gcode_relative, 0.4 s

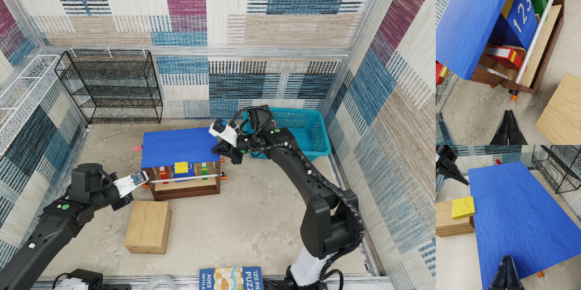R 373 -64 246, 20 84 -51, 97 -23 0, 0. L 291 199 182, 67 -40 -63, -74 -44 -51, 0. Camera -115 -61 876, 63 -1 -78, -2 -100 0

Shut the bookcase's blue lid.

T1 G91 G1 X0.3 Y-5.3 Z8.8 A-0.4 B0.1 C0.1 S0.0
T2 G91 G1 X101.6 Y55.4 Z14.6 A-17.8 B16.2 C-1.0 S0.0
